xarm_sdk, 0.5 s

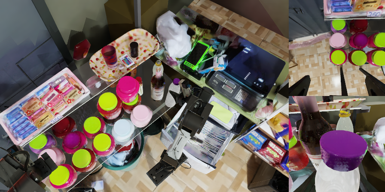R 273 -485 173, 98 8 -20, 7 -100 -2, 60. L 276 236 407, 49 1 -87, 1 -100 -1, 92. Camera -69 16 1231, 35 -29 -89, -64 -77 0
right.set_servo_cartesian([272.7, -484.8, 173.1, -174.6, -78.3, -1.0])
right.set_gripper_position(550)
left.set_servo_cartesian([275.7, 236.4, 407.0, -179.7, -29.1, 0.3])
left.set_gripper_position(850)

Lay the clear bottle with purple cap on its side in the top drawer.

right.set_servo_cartesian([271.5, -484.2, 178.1, -175.7, -78.3, -0.6])
right.set_gripper_position(178)
left.set_servo_cartesian([275.8, 236.4, 407.2, -179.7, -29.2, 0.3])
